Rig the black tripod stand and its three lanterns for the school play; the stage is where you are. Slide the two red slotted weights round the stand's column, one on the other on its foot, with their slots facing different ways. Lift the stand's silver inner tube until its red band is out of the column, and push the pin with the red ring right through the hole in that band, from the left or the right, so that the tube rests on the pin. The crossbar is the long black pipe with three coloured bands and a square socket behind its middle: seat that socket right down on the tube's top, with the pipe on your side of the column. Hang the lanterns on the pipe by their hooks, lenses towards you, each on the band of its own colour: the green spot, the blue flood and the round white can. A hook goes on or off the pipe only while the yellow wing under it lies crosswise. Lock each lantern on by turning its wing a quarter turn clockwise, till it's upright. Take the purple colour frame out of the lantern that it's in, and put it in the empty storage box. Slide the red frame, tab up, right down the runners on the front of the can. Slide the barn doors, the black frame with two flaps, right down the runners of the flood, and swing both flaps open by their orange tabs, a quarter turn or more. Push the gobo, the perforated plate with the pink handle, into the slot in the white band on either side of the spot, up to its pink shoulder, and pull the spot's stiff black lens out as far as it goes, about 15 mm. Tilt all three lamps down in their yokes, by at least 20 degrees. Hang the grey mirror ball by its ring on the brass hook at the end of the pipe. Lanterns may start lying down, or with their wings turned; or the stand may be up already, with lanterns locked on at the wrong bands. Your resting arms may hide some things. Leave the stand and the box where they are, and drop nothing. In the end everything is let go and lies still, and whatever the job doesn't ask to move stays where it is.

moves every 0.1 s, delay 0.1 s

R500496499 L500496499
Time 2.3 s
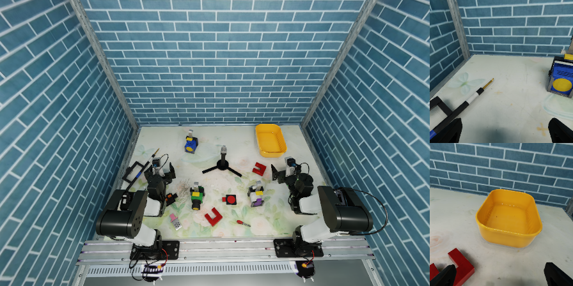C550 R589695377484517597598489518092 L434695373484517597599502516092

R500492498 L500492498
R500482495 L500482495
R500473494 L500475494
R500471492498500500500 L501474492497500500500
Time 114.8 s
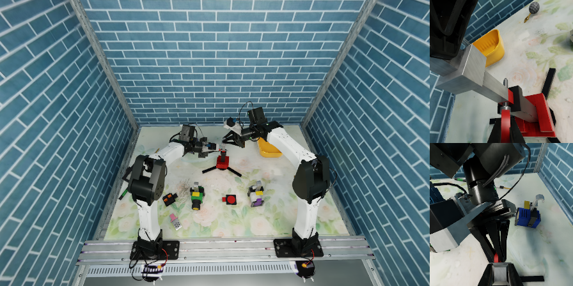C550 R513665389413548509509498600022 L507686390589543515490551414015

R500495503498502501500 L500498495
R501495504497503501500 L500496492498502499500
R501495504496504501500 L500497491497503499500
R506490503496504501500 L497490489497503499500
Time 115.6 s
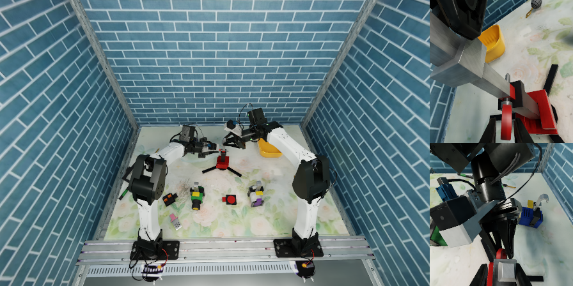C550 R514666388413549507506496600028 L506688391588544516491549414021

R517476502497505502500 L485468488501504497500
R515475502498505502500 L487466487502504497500
R515474502498505502500 L489467486501505497500
R514472502499505503500 L490467486501505496500
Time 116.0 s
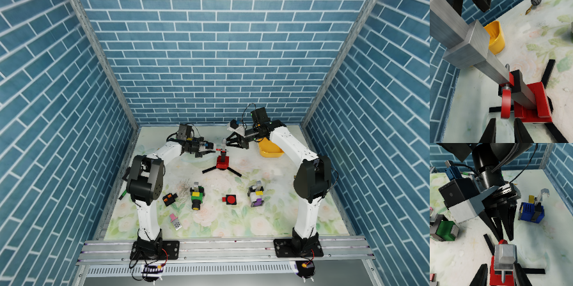C550 R517667388413550505506499600028 L502687391587546516491548413021

R513469503501505504500 L490466486502505496500
R512468504501505504500 L491467486502505496500
R509468504502504504500 L494468487502505495500
R507469504502504504500 L496469487502505495500
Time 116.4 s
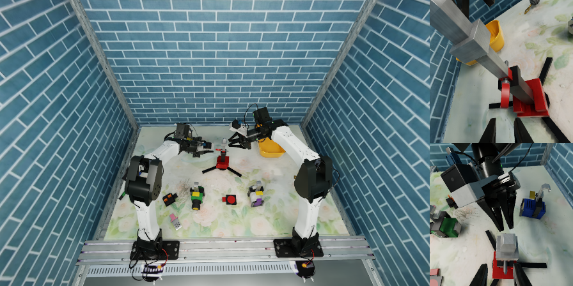C550 R520667387414551505506501600028 L499686390587547516491548413021

R506470505502504504500 L498470487502505495500
R506471505502505504500 L498470488502504495500
R505471505502505504500 L497470488502504495500
R505472506502505504500 L497471488502504496500
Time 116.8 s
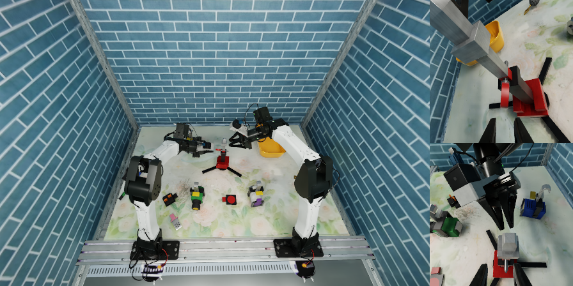C550 R520666387414551504505501600028 L499686390587546516490548413021

R505472506502505504500 L498471488502504496500
R505472506502505504500 L498472488501504496500
R505472506502505504500 L498472488501504496500
R505472506502505504500 L497472488502504496500
R505474505501505504500 L497472488502504496500
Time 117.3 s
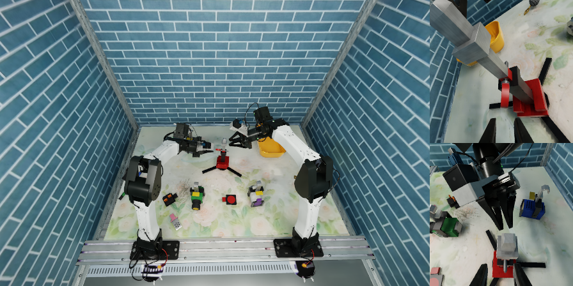C550 R520665387414550505506500600028 L499685390587546516490548413021

R503480503500504504500 L498472488502504496500
R501489502499503503500 L498472488502504496500
R499497502 L497472488502504496500
R499501503 L497472488502504496500
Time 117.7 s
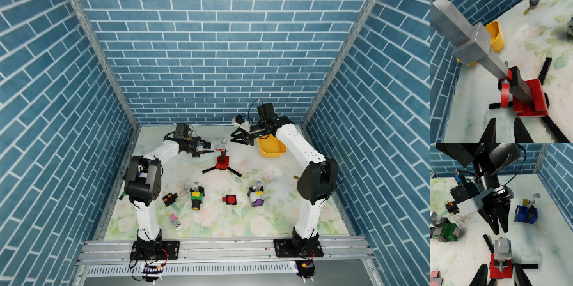C550 R521658388413548508508497600028 L499685390587546516490548413021

R500502502 L498472488502504496500
R500502502 L498472488502504495500
R500502502 L498472488502504496500
R500502502 L498472488502504496500
R500502502 L498472488502504496500
R500502502 L498472488502504496500
R500502502 L497472488502504496500
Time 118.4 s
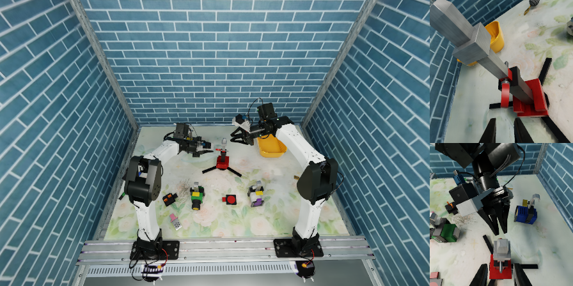C550 R521658388412547509509497600028 L499685390587546516490548413021

R500502502 L498475490501504496500
R500502502 L498484493500503497500
R500503501 L499493495499503498500
R500503501 L499496494498502498500
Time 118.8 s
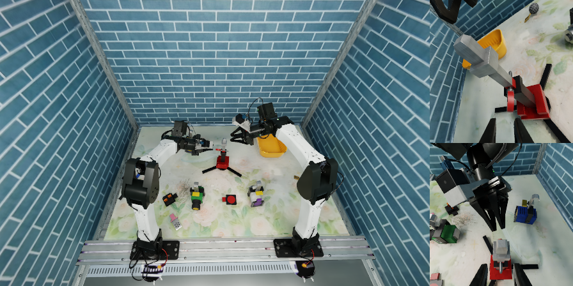C550 R521658388412547509510498600028 L499679389589544516490551415021

R500503500 L499496495498502499500
R500503500 L499496495
R500504500 L499496496
R500504500 L499496496
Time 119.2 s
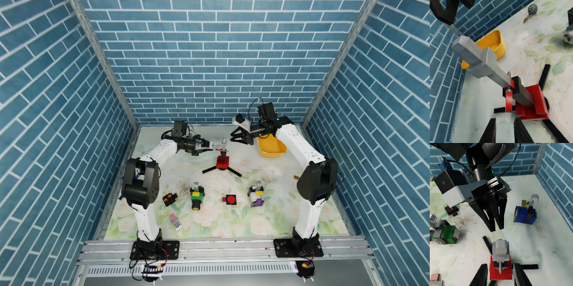C550 R521658388412547509510499600028 L499679388589544515489551415021

R500503500 L499496497
R500504500 L499496496
R500504500 L499496496
R500504500 L499496497
R500504500 L499496497
R500504500 L499496497
R500504500 L499496497
R500504500 L491498496497497500500
R500503500 L482501495496493503500
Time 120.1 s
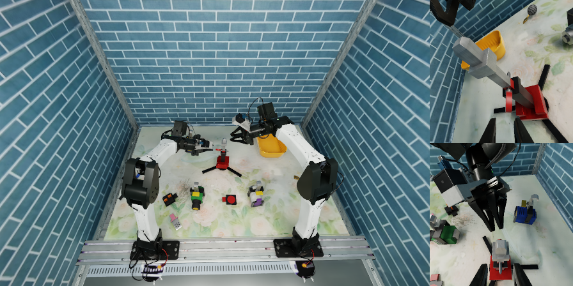C550 R521658389412547509510499599028 L499679388589544515489551415021

R500502500 L463505493493484507500
R500502500 L449512491489476512500
R500502500 L431519490485466517508
L420525490483460520508
